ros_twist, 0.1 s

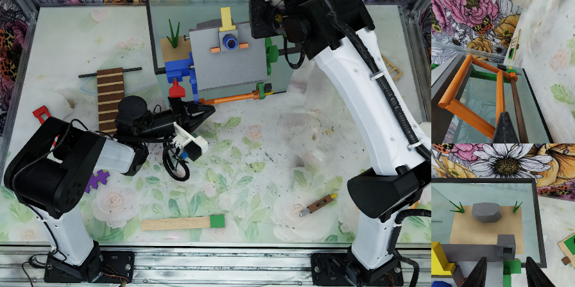R 464 -85 310, 69 13 -72, 18 -98 0, 44. L 353 33 108, 36 -93 -9, -26 -1 -97, 0. Camera -1 3 844, 34 2 -94, 1 -100 -2

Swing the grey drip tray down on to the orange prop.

right_twist: {linear: {x: 0.031, y: 0.005, z: -0.024}, angular: {x: -0.01, y: -0.04, z: 0.00}}
right_gripper: {position: 0.040}
left_twist: {linear: {x: 0.000, y: 0.000, z: 0.000}, angular: {x: 0.00, y: 0.00, z: 0.00}}
left_gripper: {position: 0.000}
